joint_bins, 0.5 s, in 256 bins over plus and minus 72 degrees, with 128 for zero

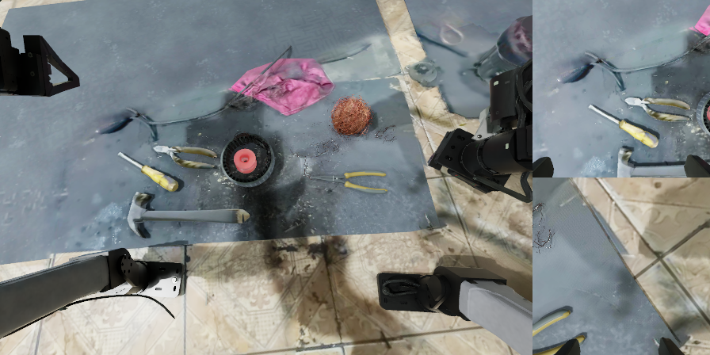R joints 0 67 51 -57 8 29, 239 -328 115, 28 -13 -95, -50 -87 -2, 55. L joints 12 76 99 -84 7 10, 275 351 305, 47 -1 -88, 1 -100 2, 92. Camera 41 2 569, 34 6 -94, 5 -100 -4

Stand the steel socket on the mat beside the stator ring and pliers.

88 169 161 128 135 156 154 128 128 128 128 128 128 255
